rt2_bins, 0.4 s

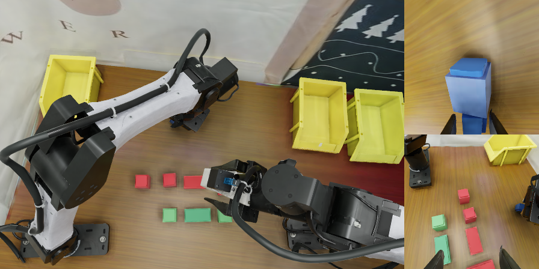R 105 -33 171, 25 78 -58, 96 -27 6, 54. L 297 46 35, 15 26 -96, -51 -81 -30, 31. Camera 49 -2 728, 27 -2 -96, -2 -100 1

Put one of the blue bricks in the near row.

0 117 154 130 168 95 105 106 128 129 127 129 129 128 255
